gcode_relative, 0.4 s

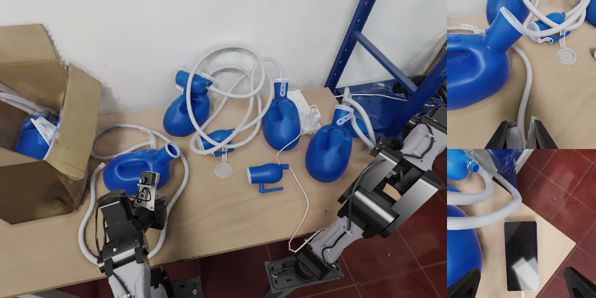R 209 -526 147, 25 -32 -91, -79 -61 -1, 92. L 230 175 133, 75 -31 -58, -38 -93 0, 28. Camera -117 56 793, 59 -11 -80, -19 -98 0

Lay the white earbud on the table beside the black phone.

T1 G91 G1 X0.0 Y0.0 Z0.0 A0.0 B0.0 C0.0 S91.8
T2 G91 G1 X-2.0 Y-121.8 Z16.8 A-0.2 B-0.4 C-20.4 S23.4
